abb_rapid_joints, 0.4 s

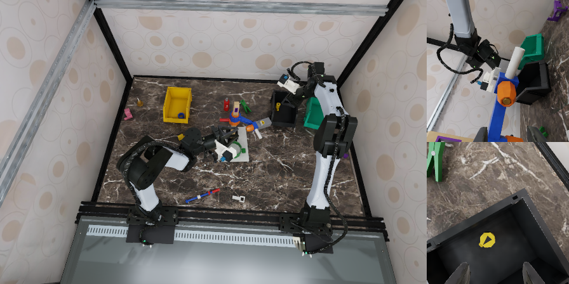R joints -1 136 124 -56 -24 -55, 550 -257 105, 35 40 -85, 82 -56 8, 48. L joints -36 100 31 69 31 73, 304 -12 189, 41 -91 1, -26 -13 -96, 37. Camera -156 48 978, 46 3 -89, 5 -100 0
T_ROB_R: MoveAbsJ [-1.5,136.2,124.0,-55.9,-24.2,-54.7], vmax, fine, tool0;
T_ROB_R: g_MoveTo 47.9;
T_ROB_L: MoveAbsJ [-36.1,99.8,31.3,69.2,31.1,73.3], vmax, fine, tool0;
T_ROB_L: g_MoveTo 36.5;

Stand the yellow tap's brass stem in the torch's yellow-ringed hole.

T_ROB_R: MoveAbsJ [-1.1,137.5,124.4,-58.3,-23.8,-54.5], vmax, fine, tool0;
T_ROB_R: g_MoveTo 48.5;
T_ROB_L: g_MoveTo 36.6;
